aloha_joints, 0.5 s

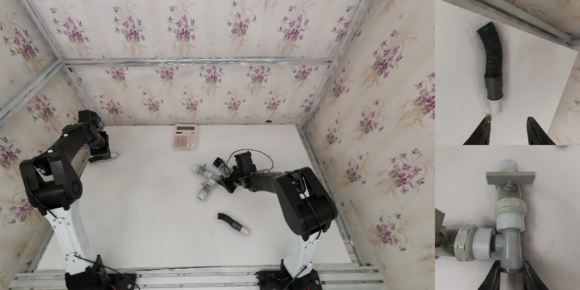R joints 20 109 54 3 -26 -28, 380 -88 26, 36 60 -71, 85 -53 -2, 25. L joints 14 129 110 -44 -7 -90, 524 454 82, 39 22 -89, 87 22 43, 41. Camera -57 -60 791, 64 -2 -77, -2 -100 1
[0.240, 2.259, 1.912, -0.770, -0.123, -1.570, 0.44, 0.348, 1.907, 0.935, 0.053, -0.460, -0.491, 0.27]

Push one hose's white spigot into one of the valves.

[0.250, 2.307, 1.965, -0.823, -0.106, -1.592, 0.43, 0.348, 1.907, 0.935, 0.053, -0.460, -0.491, 0.00]
